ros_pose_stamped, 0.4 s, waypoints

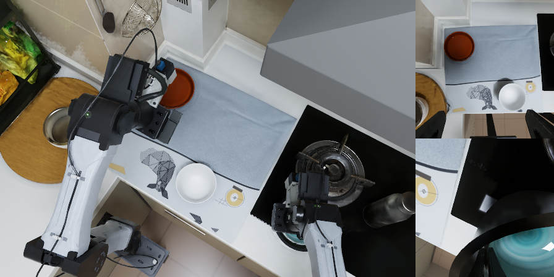R 256 -91 64, 1 20 -98, 40 -90 -18, 7. L 271 268 315, 48 -2 -88, -1 -100 2, 92. Camera 42 7 1055, 29 17 -94, 51 -86 0
right_pose: {position: {x: 0.2562, y: -0.0908, z: 0.0641}, orientation: {x: -0.974, y: -0.203, z: -0.026, w: 0.097}}
right_gripper: {position: 0.0069}
left_pose: {position: {x: 0.2707, y: 0.2684, z: 0.3152}, orientation: {x: 0.968, y: -0.002, z: 0.249, w: 0.009}}
left_gripper: {position: 0.0922}

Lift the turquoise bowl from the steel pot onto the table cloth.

right_pose: {position: {x: 0.2588, y: -0.0878, z: 0.1138}, orientation: {x: -0.974, y: -0.207, z: -0.066, w: -0.057}}
right_gripper: {position: 0.0000}
left_pose: {position: {x: 0.2706, y: 0.2684, z: 0.3152}, orientation: {x: 0.968, y: -0.002, z: 0.249, w: 0.009}}
